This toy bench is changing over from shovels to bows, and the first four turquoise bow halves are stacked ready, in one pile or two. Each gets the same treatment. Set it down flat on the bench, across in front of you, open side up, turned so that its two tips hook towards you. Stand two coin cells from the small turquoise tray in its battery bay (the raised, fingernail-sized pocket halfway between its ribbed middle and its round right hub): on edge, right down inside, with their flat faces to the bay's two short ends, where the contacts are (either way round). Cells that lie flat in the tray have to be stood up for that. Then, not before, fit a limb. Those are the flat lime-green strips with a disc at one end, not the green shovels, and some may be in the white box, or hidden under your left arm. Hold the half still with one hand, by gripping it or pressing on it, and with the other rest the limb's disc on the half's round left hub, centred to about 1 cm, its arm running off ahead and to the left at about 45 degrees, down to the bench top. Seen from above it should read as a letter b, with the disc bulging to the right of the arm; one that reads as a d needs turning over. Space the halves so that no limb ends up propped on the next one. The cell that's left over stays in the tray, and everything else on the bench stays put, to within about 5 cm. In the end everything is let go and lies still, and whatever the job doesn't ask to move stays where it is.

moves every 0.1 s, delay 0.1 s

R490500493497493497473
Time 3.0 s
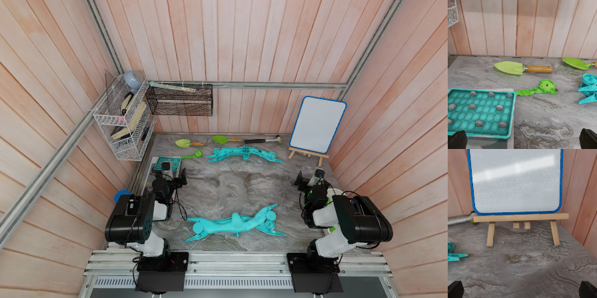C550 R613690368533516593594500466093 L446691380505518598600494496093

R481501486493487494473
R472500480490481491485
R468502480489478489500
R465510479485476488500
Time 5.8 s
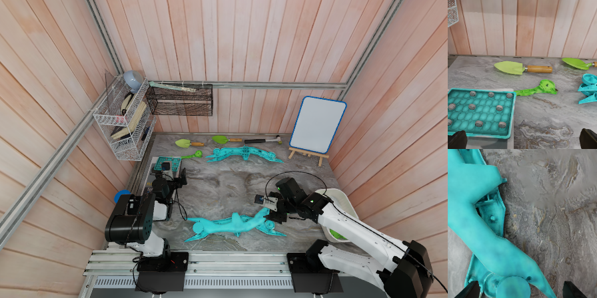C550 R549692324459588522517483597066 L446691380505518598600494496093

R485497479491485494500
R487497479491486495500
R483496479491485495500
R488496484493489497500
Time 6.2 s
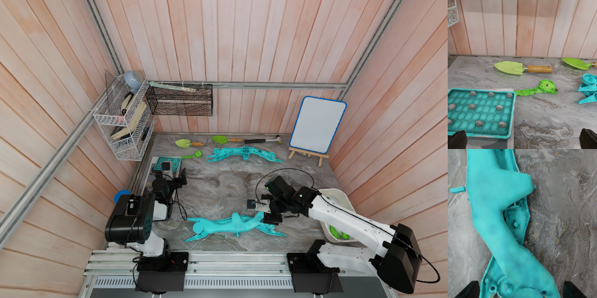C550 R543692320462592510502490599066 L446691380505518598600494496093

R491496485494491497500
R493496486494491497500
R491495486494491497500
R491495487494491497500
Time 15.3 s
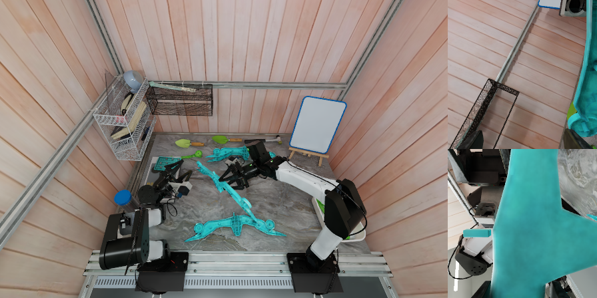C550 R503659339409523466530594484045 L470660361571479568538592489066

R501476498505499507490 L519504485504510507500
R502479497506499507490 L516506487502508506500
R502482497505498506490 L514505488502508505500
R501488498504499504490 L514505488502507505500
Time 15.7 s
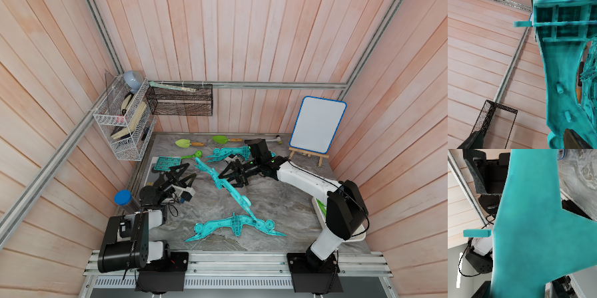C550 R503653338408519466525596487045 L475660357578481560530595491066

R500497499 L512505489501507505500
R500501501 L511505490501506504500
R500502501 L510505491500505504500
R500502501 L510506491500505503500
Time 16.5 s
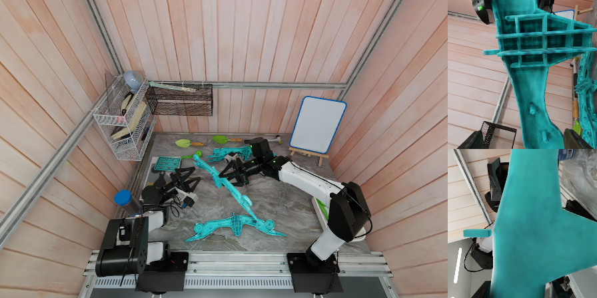C550 R503652338408518466524596488045 L480661353584483552524597493066

R500502501 L502504497
L502503498
L501503498
L501503498
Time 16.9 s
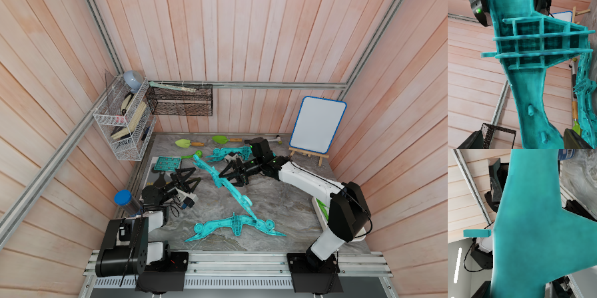C550 R503652338408518466524596488045 L481661352585484551523597493066

L501502498
L501502499
hold
hold
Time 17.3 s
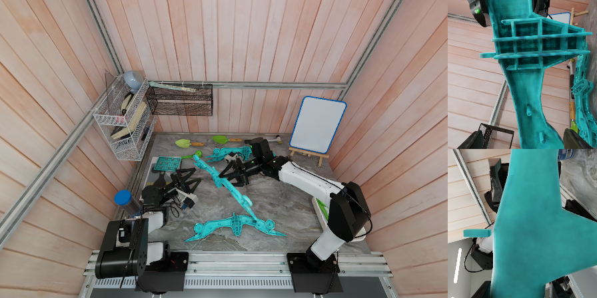C550 R503652338408519466524596488045 L481662352585485551523597492066

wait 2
L510499504498499500500
L518498506497498501500
L520497509497496501500
L509496513498494501500
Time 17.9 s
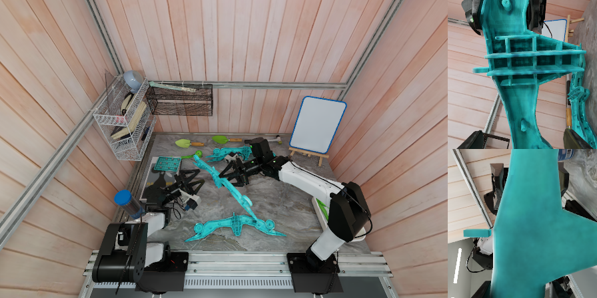C550 R503652338408519466524596488045 L487662350587486548521597489066

L505498518498493500500
L504497518499493500500
L507495516500495500500
L504495515500495500500
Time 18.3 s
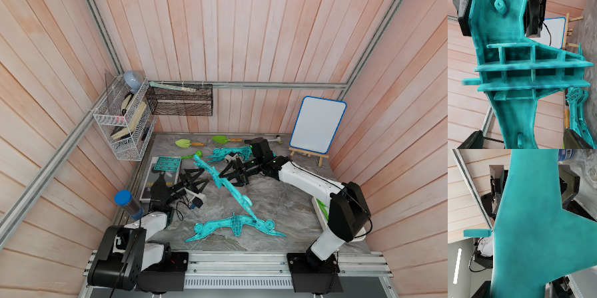C550 R503652338408519466524596488045 L490662352585488550521597488066

L502495515500496500500
L503495514501496500500
L504494514501497500500
L505494513501497499500
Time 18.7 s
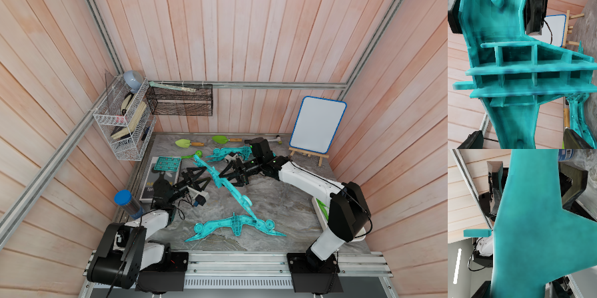C550 R503652338408519466524596488045 L492662354585489552521597487066

L503493512502497499500
L501494510502497499500
L499492509503497499500
L498491508503498499500
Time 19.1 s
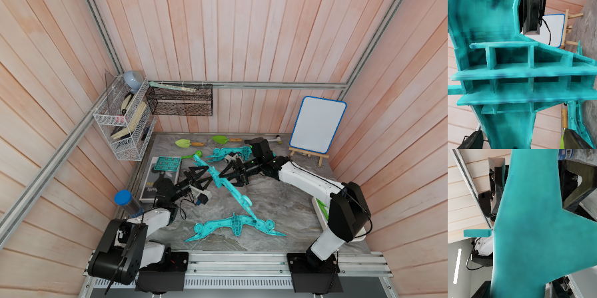C550 R503652338408519466524596488045 L493663355584490553521597486066

L499491507503498499500
L499490507503498499500
L499492505503498500500
L499494503
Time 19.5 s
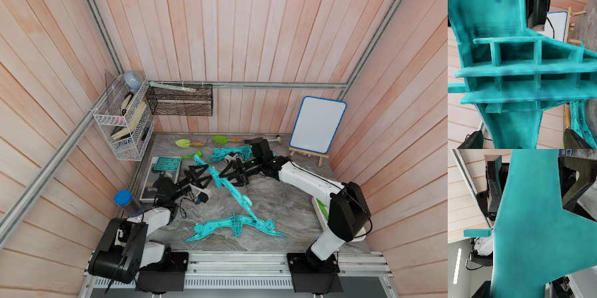C550 R503652338408519466524596488045 L493661357584489554521597488066

L499498501
hold
hold
L500500500500500500460
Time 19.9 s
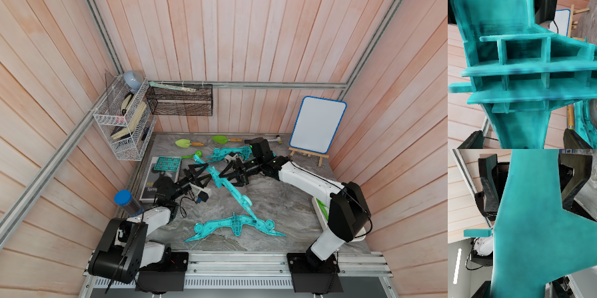C550 R503652338408519466524596488045 L493661357583488554521597489066

L500500500500500500460
L500500500500500500460
L500500500500500500461
L500500500500500500461
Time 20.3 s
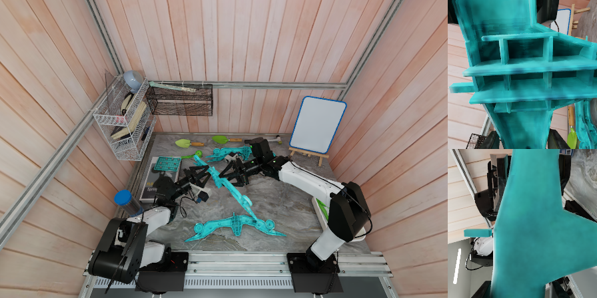C550 R503653338408519466524596488045 L493661357583488554521597489039

L500501500500501500461
hold
hold
hold
hold
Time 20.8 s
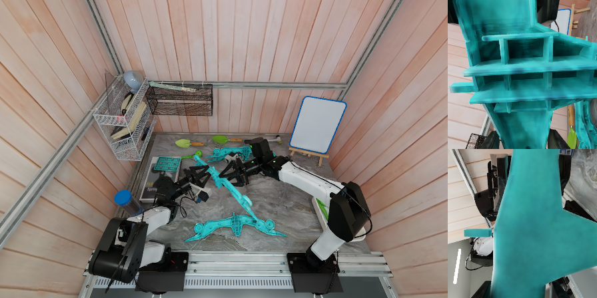C550 R503653338408519466524596488045 L493661357583488554521597489039

hold
hold
hold
hold
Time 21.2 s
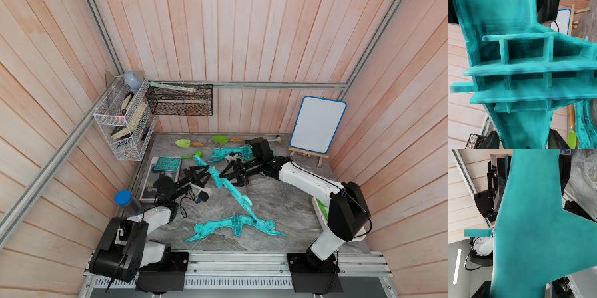C550 R503653338408519466524596488045 L493661357583488554521597489039

R500499499500500500524
R500499499500500500524
R500499499500500500522
hold
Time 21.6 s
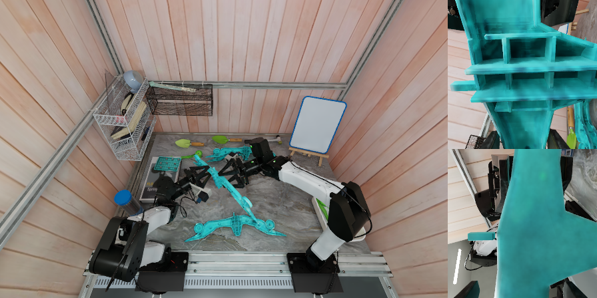C550 R503653338408519466524596488067 L493661357584488553521597489039

hold
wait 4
R514497505
R528494511
R540491514
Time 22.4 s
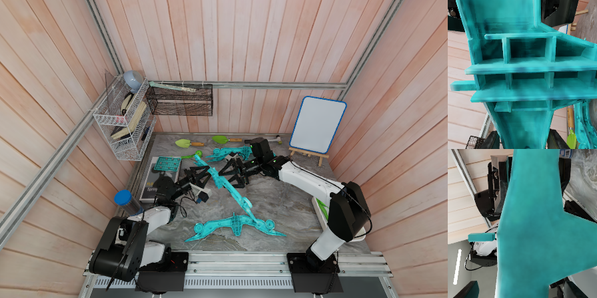C550 R506653340408520467525596488068 L493661357584488553521597489039

R531492507
R531498500501497499462
R534505498501497497462
R539506501501498496480
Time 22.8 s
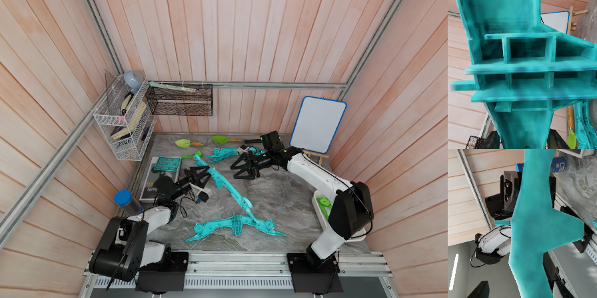C550 R516649345407522470525596492031 L493661357584488553521597489039

R544513504503501494500
R545519501504502492500
R542521498506502490500
R542521500508503489500 L503503499495498502490
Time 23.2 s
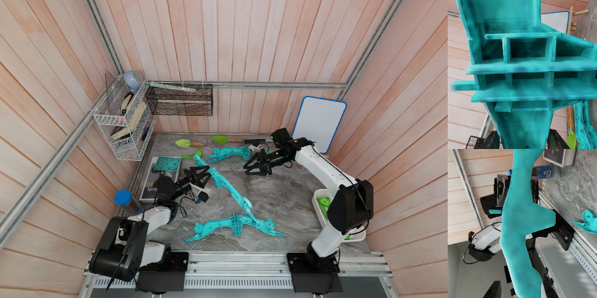C550 R528651349407528476529595496031 L493661357584488553521597489039

R542520501510504488500 L506508498491496505490
R541519501510504488500 L507512499487495507490
R542519500511504488500 L508518501484494509490
R544519498511504488500 L507527503481493511490
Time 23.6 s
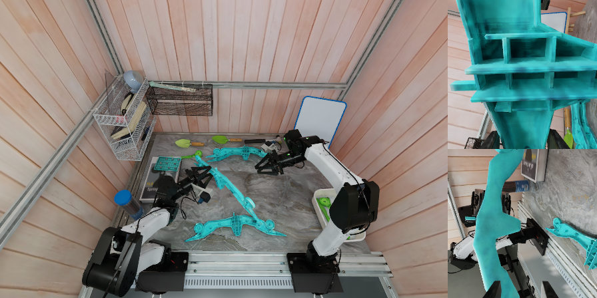C550 R541656353409540487539592505031 L495660355584492554519597485039

R543519498510504488500 L506531503480493512490
R543520498509504488500 L506531501480493512490
R542520497509504488500 L505530501481492513490
R540520496508504488500 L505528499482493512490
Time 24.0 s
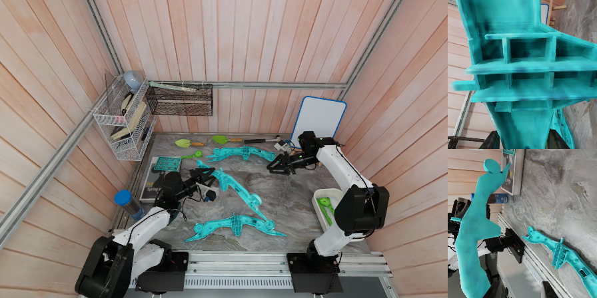C550 R557662356415552501552585513031 L499666355580511558510594468039

R541519494508503487500 L504526499482493512490
R542519494508503487500 L504525498483493512490
R540519493507502487500 L504523498483494512490
R540520491506502487500 L504524497483494512490
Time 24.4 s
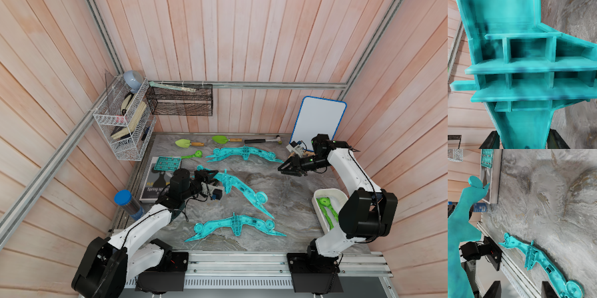C550 R571666357422562512563576517031 L502670355575528560502589455039

R540520489506501486500 L504526497481493512490
R538519488505500487500 L504527496481493511490
R539518486504500486500 L504527496481493511490
R539519484503499486500 L503526496481493511490
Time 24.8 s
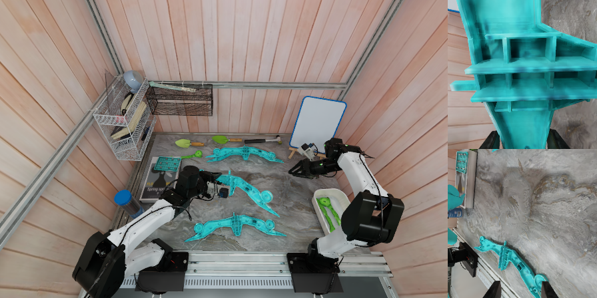C550 R584671357432570520573566519031 L505675354569544558496582442039

R538519482502499486500 L503524496482494511490
R538519479501499486500 L504524495482494511490
R538519477500499485500 L504524494482494511490
R537519476500499485500 L504524493483494511490
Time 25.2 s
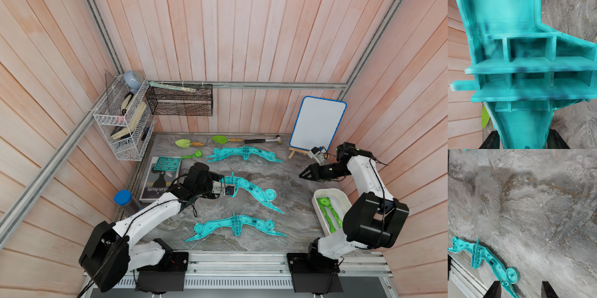C550 R597675354443578525582554519031 L507680354561559553492571430039

R537519475499498485500 L503523493483494511490
R537519473498498485500 L503523492482494511490
R536519472497498485500 L503522493482495511490
R536519470496497484500 L503522492482495511490
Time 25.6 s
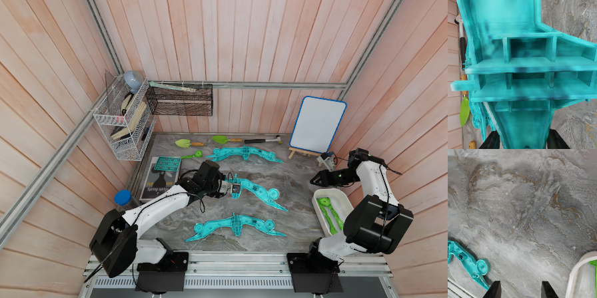C550 R610680349457586527590540517031 L510684353552571547490560420039

R536519469495497484500 L502522490482495511490
R536519469494497484500 L503522489482495511490
R523515475495497489500 L500518489486496509490
R523515475495497489500 L500519489486496509490
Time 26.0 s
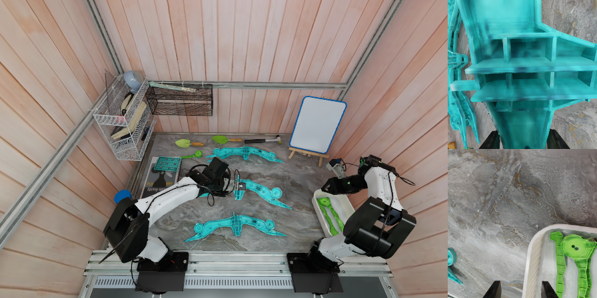C550 R622684342472592525596525515031 L513688352544581539489547413039

R525515474495497488500 L500519489485496510490
R532517470495498486500 L503520490483496510490
R522513476495498490500 L500517490487498509490
R523514476495498490500 L499518488486497509490
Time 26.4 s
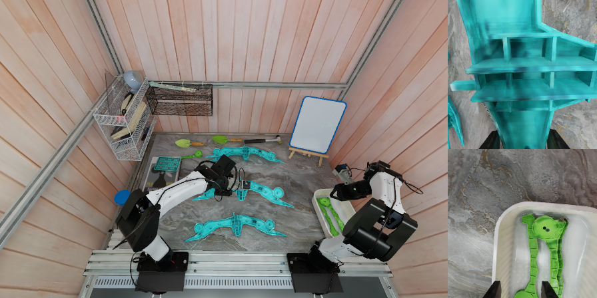C550 R632688337484596523598513514031 L515692352537588531490537408039

R526515476495498489500 L500518487485497510490
R531518471495498487500 L503519489483497511490
R522514476495498490500 L500518488486498509490
R509508484496497494500 L499520485482497511490
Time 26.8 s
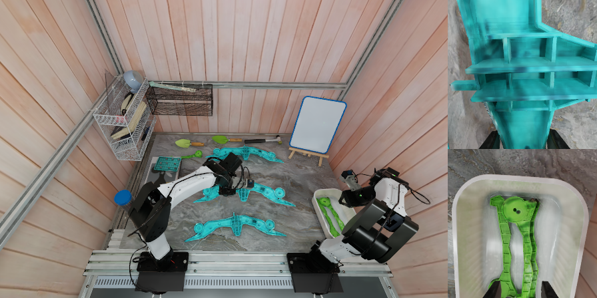C550 R641691331496598521599502513031 L517695351530593523492527404039

R499504491497497498500 L501522483479496513490
R494504491497498500500 L505530484478496513490
R492504491497498502500 L501536481479496512490
R491505490496499502500 L494531478482498510490
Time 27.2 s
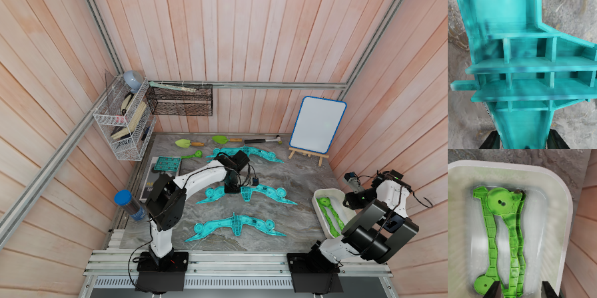C550 R643692330499598521599498514031 L520701351520597512495513401039

R492504492497499502500 L494526481486499506490
R493503493497499502500 L496521484491500503490
R495501496 L497521486492501502490
R497500498 L496524486493501503490
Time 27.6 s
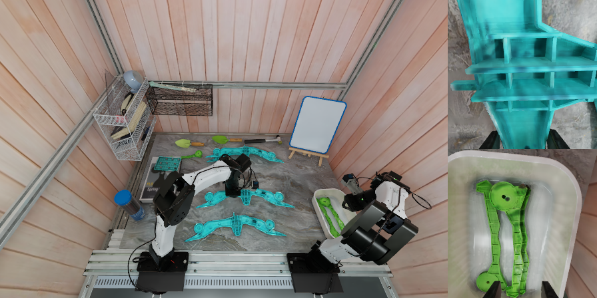C550 R642692329498598519599499515031 L520706350517598507497508400039

L495524486493502503490
L495524486493502503490
L495523486493502503490
L496522487493502503490
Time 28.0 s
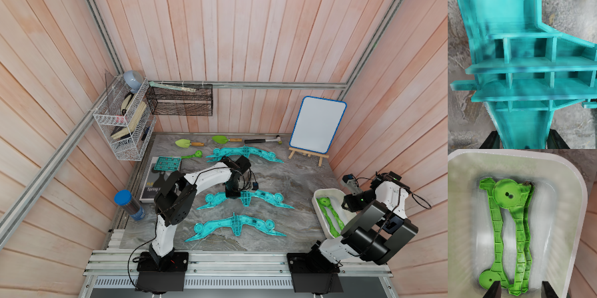C550 R641692328497598518599500516031 L520709350517598507497507400039

L495522486493502503490
L495519486493502503490
L494517485493502503490
L495514486493502503490
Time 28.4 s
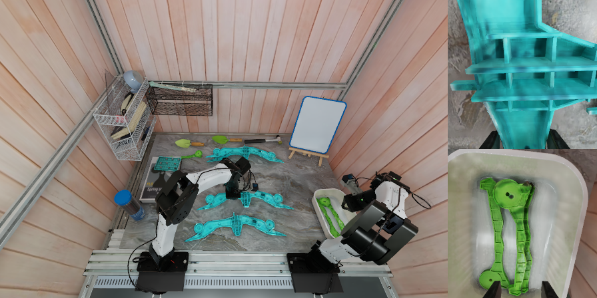C550 R641692328497598518599500516031 L520711350517598507497507400039

L494514485493502503490
L494514485493502503490
L494514485493502503490
L494512486493502503490
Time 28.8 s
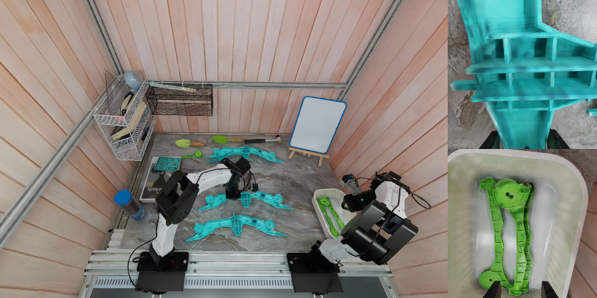C550 R641692328497598518599500516031 L520713349516599505497505400039

L496507490495502503490
L497502494497501502490
L498500496
L499499499
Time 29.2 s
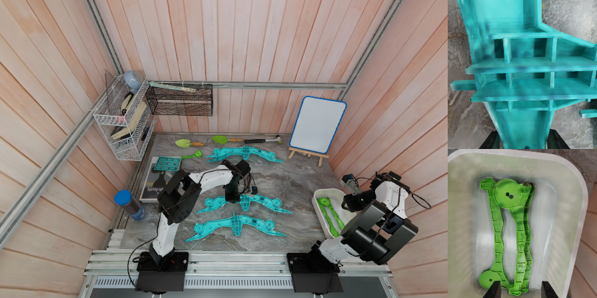C550 R641692328497598518599500516031 L519715346514599501496501400039

hold
hold
hold
L501499501
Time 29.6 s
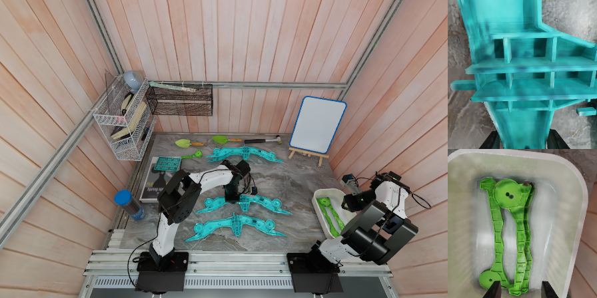C550 R641692328497598518599500516031 L518715346514599500496501400039

L501499502
L501499502
L501499502
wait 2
R501515499499501500500 L502504503
R500530497497502500500 L504509505501498501490
R499537495496502500500 L504511506501498502490
R499545493494503500500 L503512505
R502547494494503499500 L502511505502498501490
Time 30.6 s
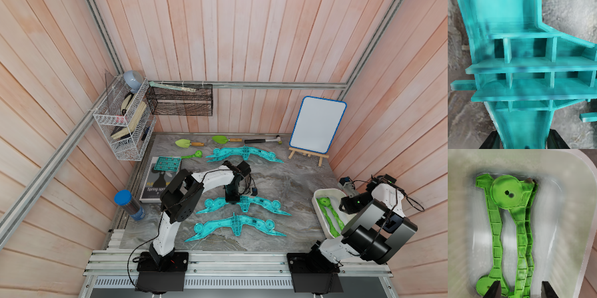C550 R640700327497599516599501516031 L519718346511599498495499400039

R502540495495503499500 L502508505502498500490
R503538496496503499500 L501510505502498500490
R503536498498503498500 L499512503
R502530499 L498510502
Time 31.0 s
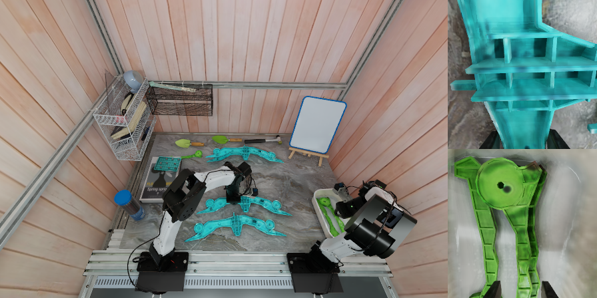C550 R641711326498599512599500514031 L520720347513599500495500400039

R500524498 L497508501
R502513499 L497506500501498502516
R500510497 L496506500501498502516
R498509495 L496506500500498502515
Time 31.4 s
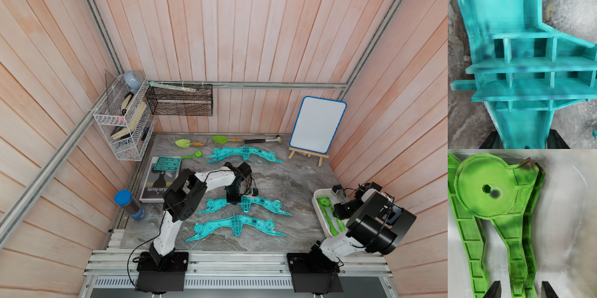C550 R642715327500599513599498514031 L520720347513599500495501400053

R496510494497501502500 L496506500500498502500
R496510493497501502500 L496505499
R496509493497502502500 L496504499
R496508494497501502500 L497502500
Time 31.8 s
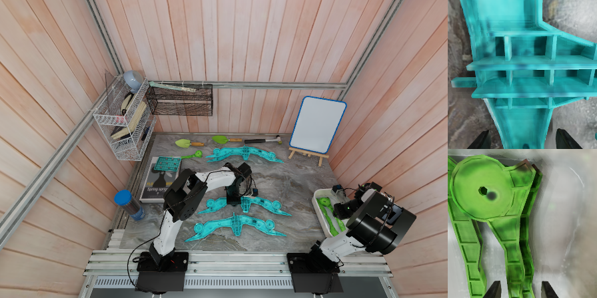C550 R641716327499599512599499514031 L520722347512599500497501400053

R498504496
R499502498 L499495500
L500489500
L500483500
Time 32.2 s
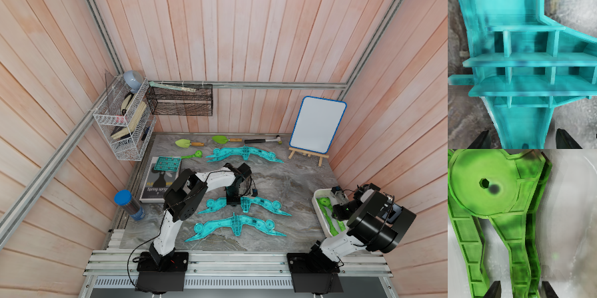C550 R641717326499599511599500513031 L519722347511599501497501400053

L501478501
L502463502
L502451503
L502444502
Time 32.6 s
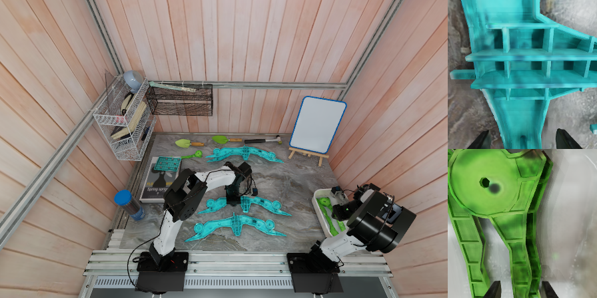C550 R641717326499599511599500513031 L519718347510600499497499400053

L487452507502500498467
L472463512502501498467
L463475514501502498482
L457481519501503498500
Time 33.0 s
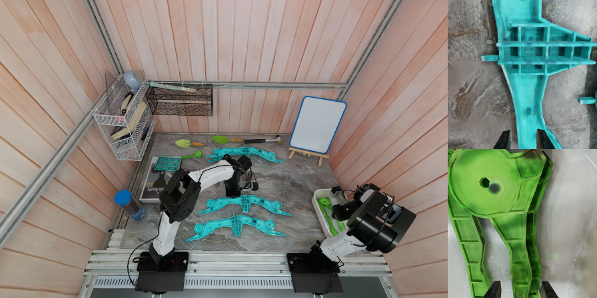C550 R641717326499599511599500513031 L515709351511599501499501400021

L457483517501504498500
L463483515501506497500
L464482515501506496500
L464481516501507495500
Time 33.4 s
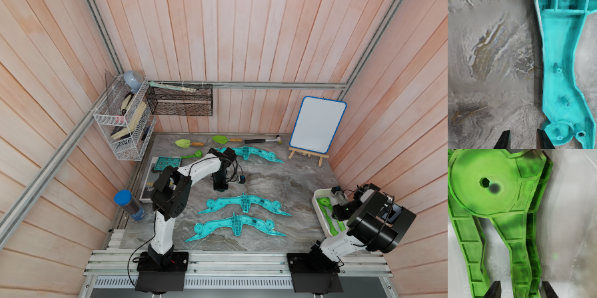C550 R641717326499599511599500513031 L502708359510600500499501400021

L465482514501507495500
L464482514501507495500
L465481514501507495500
L467481514501507495500
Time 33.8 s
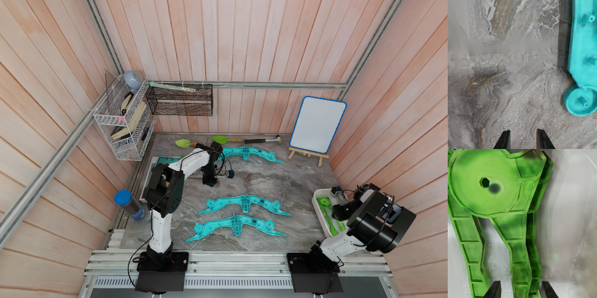C550 R641717326499599511599500513031 L489708365510599499497500400021

L466480516502507495500
L467480518502507495500
L468482517502507495500
L467485517501507496500
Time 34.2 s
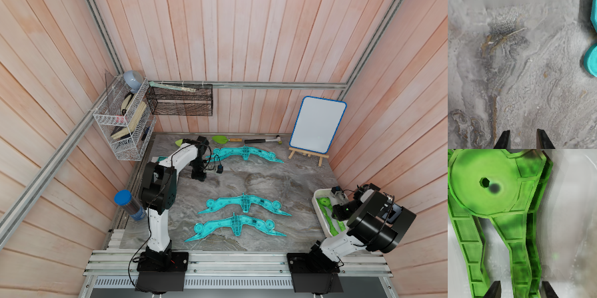C550 R641717326499599511599500513031 L476704372512599501495502400021

L467489516499507496500
L468492515498506496500
L467492514498506496500
L466491514498506496500
